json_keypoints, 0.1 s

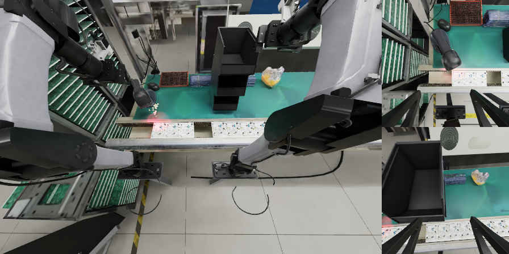R 359 -308 374, 72 -5 -69, -7 -100 -1, 91. L 274 270 300, 47 -1 -88, 0 -100 1, 92. Camera -99 -27 565, 52 1 -85, 0 -100 -2
{"right": {"points": [272.3, -303.0, 457.2, 362.5, -253.2, 374.4, 354.8, -363.7, 373.7]}, "left": {"points": [217.3, 271.6, 406.0, 273.9, 214.3, 300.8, 273.3, 326.3, 299.2]}}

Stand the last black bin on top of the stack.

{"right": {"points": [252.5, -298.7, 464.9, 343.3, -245.2, 384.7, 339.4, -357.1, 383.8]}, "left": {"points": [217.2, 271.6, 406.1, 273.8, 214.3, 301.0, 273.2, 326.3, 299.3]}}
